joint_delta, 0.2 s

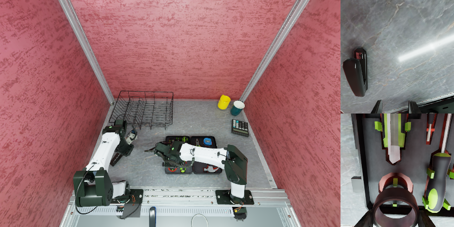R joints 68 110 86 -62 6 67, 158 37 76, 11 2 -99, 2 -100 -2, 50. L joints 3 75 58 -72 0 28, 208 314 115, 0 1 -100, -42 -91 -1, 28. Camera -113 58 898, 62 0 -78, 1 -100 1

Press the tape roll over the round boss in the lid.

R507493491521515512459 L500500500500500500501
